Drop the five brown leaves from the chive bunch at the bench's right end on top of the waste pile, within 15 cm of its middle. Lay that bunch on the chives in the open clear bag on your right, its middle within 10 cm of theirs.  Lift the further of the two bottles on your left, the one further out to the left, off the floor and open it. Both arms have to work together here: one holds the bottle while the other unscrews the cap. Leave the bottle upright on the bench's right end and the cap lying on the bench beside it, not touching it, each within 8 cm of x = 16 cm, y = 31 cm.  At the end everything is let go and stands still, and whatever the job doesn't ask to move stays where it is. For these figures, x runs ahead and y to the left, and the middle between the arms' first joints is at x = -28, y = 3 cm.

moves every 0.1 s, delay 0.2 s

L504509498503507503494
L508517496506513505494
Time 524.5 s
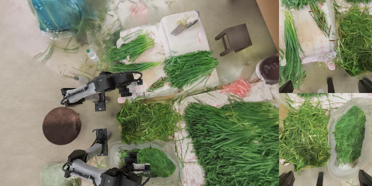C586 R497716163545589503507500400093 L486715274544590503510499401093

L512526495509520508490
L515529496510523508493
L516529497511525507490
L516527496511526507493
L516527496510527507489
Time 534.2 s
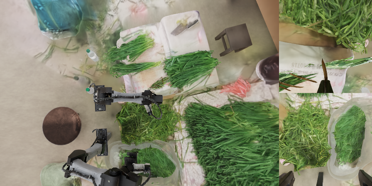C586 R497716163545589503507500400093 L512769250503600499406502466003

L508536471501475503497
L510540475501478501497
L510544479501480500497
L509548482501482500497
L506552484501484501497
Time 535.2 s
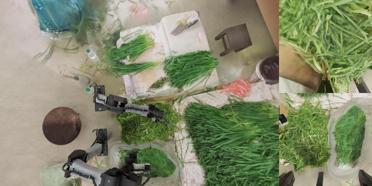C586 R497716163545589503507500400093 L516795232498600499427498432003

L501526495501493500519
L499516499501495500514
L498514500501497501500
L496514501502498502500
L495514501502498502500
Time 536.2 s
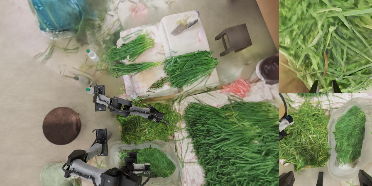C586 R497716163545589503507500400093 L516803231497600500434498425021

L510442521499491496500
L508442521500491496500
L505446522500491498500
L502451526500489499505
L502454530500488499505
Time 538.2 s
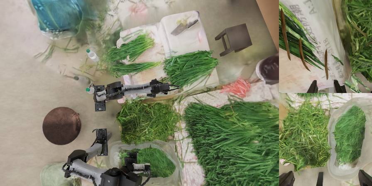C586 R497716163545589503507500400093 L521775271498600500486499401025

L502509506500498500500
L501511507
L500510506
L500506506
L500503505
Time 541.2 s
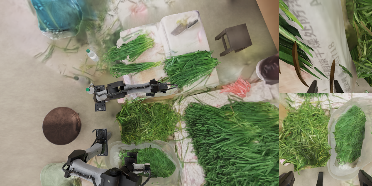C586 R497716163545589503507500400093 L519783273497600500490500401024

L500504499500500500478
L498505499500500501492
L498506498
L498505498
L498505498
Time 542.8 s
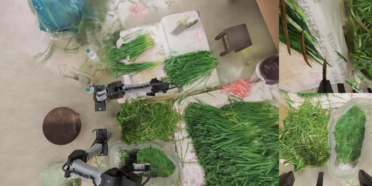C586 R497716163545589503507500400093 L519774273494600500490500401003

L502497500
hold
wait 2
L501500488
L501499476
L501498464
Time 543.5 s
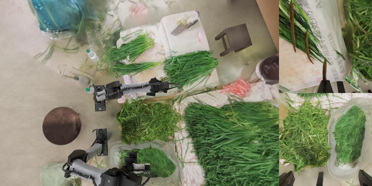C586 R497716163545589503507500400093 L519772273497600500490500400003

L500498457
L498499458
L497500459
L497504461
L497507460500498500497
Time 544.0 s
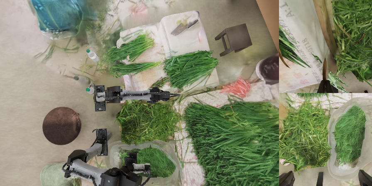C586 R497716163545589503507500400093 L521771256498600500487500401003

L497514462
L498520463
L499528467
L500534470501497501497
L499543473501497502497
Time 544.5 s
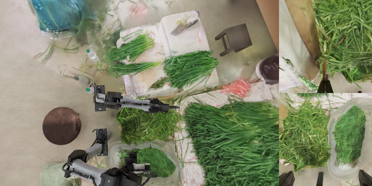C586 R497716163545589503507500400093 L520773240499600500487500401003

L499550476501497503497
L499555478501498503497
L500555479501498502497
L500554478
L500553478
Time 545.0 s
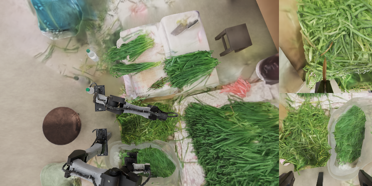C586 R497716163545589503507500400093 L520785229499600500488499401003

L499552479
L498552480
L497541488501499502519
L496530495501499502519
L495521501502499502514
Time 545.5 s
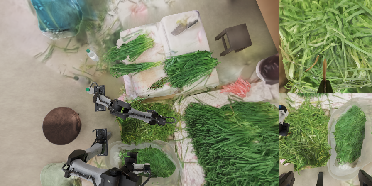C586 R497716163545589503507500400093 L521799220500600499488499401007

L495518503502499503500
L493518504502499504500
L493518505502499504500
L494506511502500504500
L496492517502500503500
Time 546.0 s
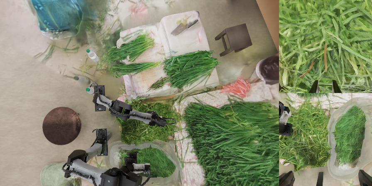C586 R497716163545589503507500400093 L521801220500600499489499401021

L500476522
L502465527
L504455527
L507446526500502496500
L509444524500503496500
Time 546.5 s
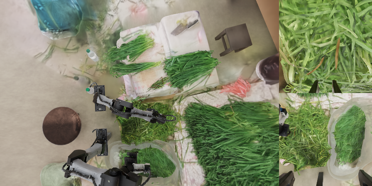C586 R497716163545589503507500400093 L519799227495600500491500400021

L507446525500503496500
L505450528500503498500
L502453531500503499500
L503456534500503498500
L503458536501503498500
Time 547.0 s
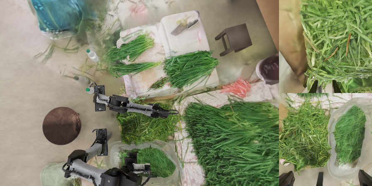C586 R497716163545589503507500400093 L522785237497600500491499400021

L503462538501504498500
L504465539501504498500
L504470541500504498500
L503474542500504497500
L503479543501504497500
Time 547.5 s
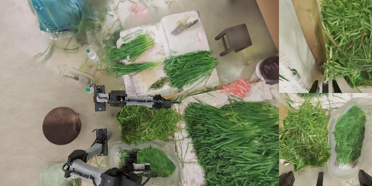C586 R497716163545589503507500400093 L524777251496600499492499400021

L504483542501505498500
L506484541501505497500
L507487540501505497500
L502494529501504500500
L501499525501504501500
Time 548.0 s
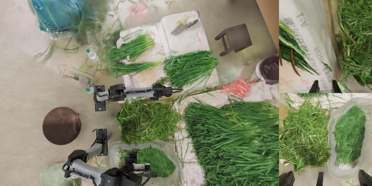C586 R497716163545589503507500400093 L526772268500600499492499400021

L501502522501504501500
L502501522501504501500
L502500521501503500500
L502502516
L501504510
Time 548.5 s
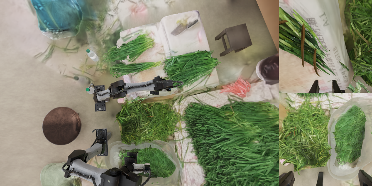C586 R497716163545589503507500400093 L527774277499600499490499400021

L502506507
L501509506
L500511507
L499512507
L499510507
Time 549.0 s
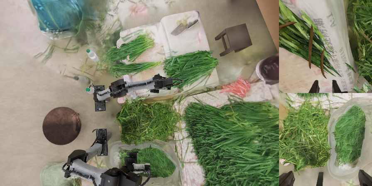C586 R497716163545589503507500400093 L527775278499600499489499401021

L500507506
L500504506
L500503505
L499503505
L498503505
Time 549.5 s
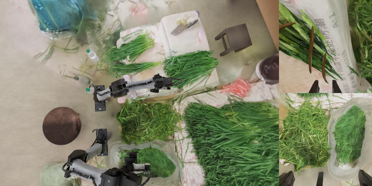C586 R497716163545589503507500400093 L527777279499600499489499401021

L498503504
L498502504
L499502502
hold
hold
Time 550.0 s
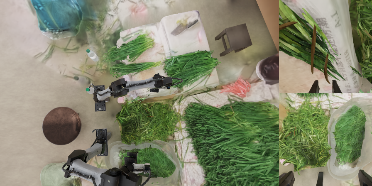C586 R497716163545589503507500400093 L527778280499600500488499401021

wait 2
L500502499
L500505498
L501506497
L501507497
L502507497
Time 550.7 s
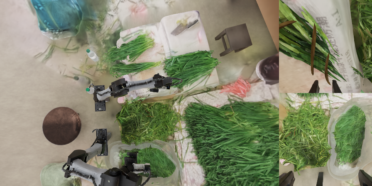C586 R497716163545589503507500400093 L526779280498600500488499401021

L502507497
L503507497
L503508497
L502507497
L502508498
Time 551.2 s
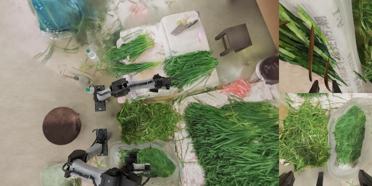C586 R497716163545589503507500400093 L526782280498600500488499401021

L502509498
L502510498
L500500500
L500500500
hold
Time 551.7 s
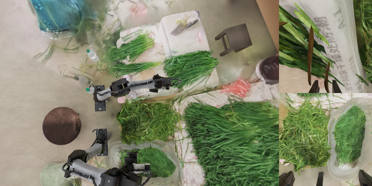C586 R497716163545589503507500400093 L526784280498600500488500401021

hold
L500502498500500500495
L500504498500500500495
L500504498500500500480
L500504498500500500482
L500505498500500501495
L500505498
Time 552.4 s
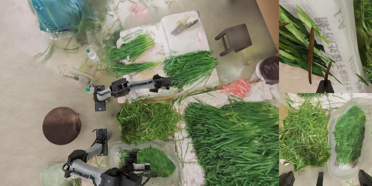C586 R497716163545589503507500400093 L526783280499600500488500401003

L499505499
L499504500
L499479500
L500454499
L501455500
L500463500
L493479498
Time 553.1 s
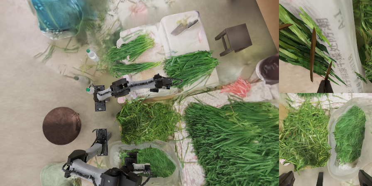C586 R497716163545589503507500400093 L528778281499600500488500401003

L493483498
L497483499
L499484500
L501484500500500497497
L503484500500500496497
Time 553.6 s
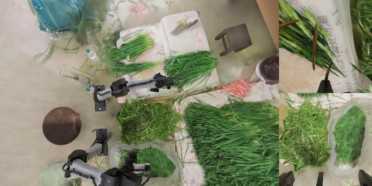C586 R497716163545589503507500400093 L526776280495600500488499401003

L504485500500500496497
L504487500500500496497
L503492500
hold
L500502499
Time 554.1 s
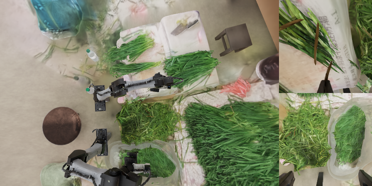C586 R497716163545589503507500400093 L527772280499600500488500401003

L500503499
L500503499
L500503499
L500503499
L500503499
L500503500
L499503500
L499503500
L499503500
L499502500
L499502500
L499502500
L499501488
L500499477500501501497
L500498466
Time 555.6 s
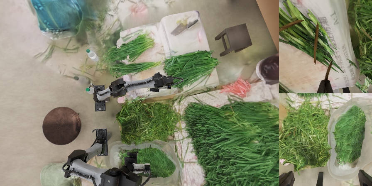C586 R497716163545589503507500400093 L526772280498600500488499401003

L502494459501502499497
L502494458
L503491460
L504493462501499497497
L503496463501499497497
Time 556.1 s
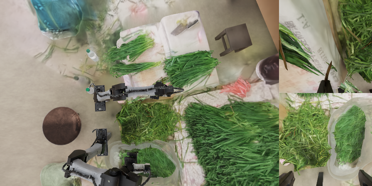C586 R497716163545589503507500400093 L526774264496600500483499401003

L502503464501499497497
L502509465500498497497
L504515469500498497497
L506518471500498496497
L507524474500498497497
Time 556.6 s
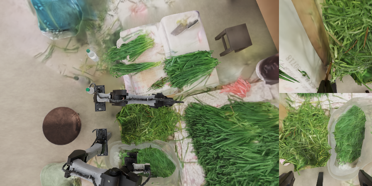C586 R497716163545589503507500400093 L526778249495600500481499402003

L506531476
L506537477
L504544478501499499497
L504546478
L504544478
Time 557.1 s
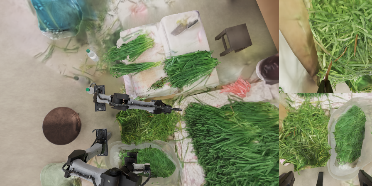C586 R497716163545589503507500400093 L526787239497600500481499402003

L506542480
L505541481
L504530488501499500519
L503520494501499500519
L503511499501499500514
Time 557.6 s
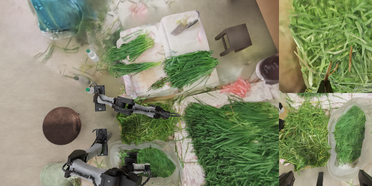C586 R497716163545589503507500400093 L526801230498600500480499402007

L503507500
L502507501
L502507501
L502496507
L504483514
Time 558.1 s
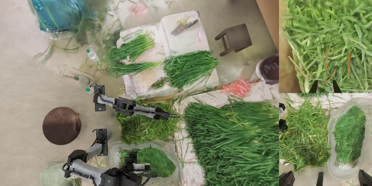C586 R497716163545589503507500400093 L527803230498600500480499402021

L506469519
L507459525
L506452527500502498500
L505445526500503498500
L505442525500504497500
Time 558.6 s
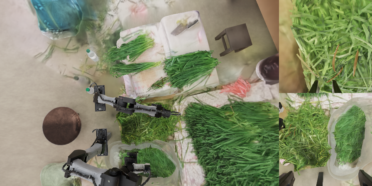C586 R497716163545589503507500400093 L528799236496600500482499402021

L504444525500504498500
L501448529500504499505
L500452532501504499505
L499456535501504500500
L500458537501504499500
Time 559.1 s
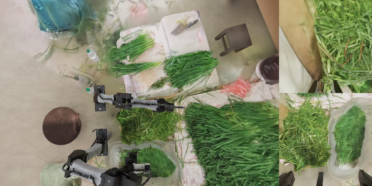C586 R497716163545589503507500400093 L531784246498600500481499402025

L501463540501505499500
L500470542501505500500
L499478543501505500500
L500487543501506501500
L499497543501506503500
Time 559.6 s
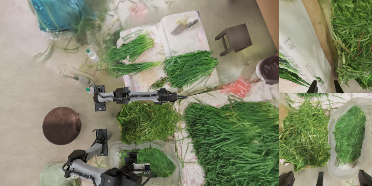C586 R497716163545589503507500400093 L534772261501600500480500402025

L500501541501506503500
L497502529501505503500
L497501525500505503500
L498500522500505502500
L500501522500505501500
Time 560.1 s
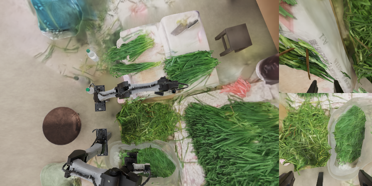C586 R497716163545589503507500400093 L535772276500600500478500402025

L497502519500504502500
L497505514500503502500
L498507508500503502500
L498508505500503501500
L498509505
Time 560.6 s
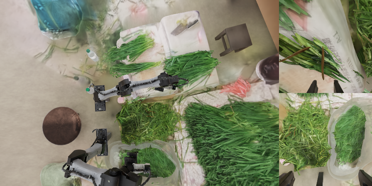C586 R497716163545589503507500400093 L536774282499600500476500403025

L498510505
L499509506
L500506507
L500504506
L499501505
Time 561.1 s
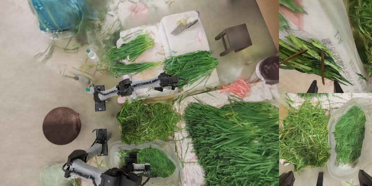C586 R497716163545589503507500400093 L536778282498600499475499403025

L499500504
L498500503
L498500503
L497500503
L497500503
L498499502
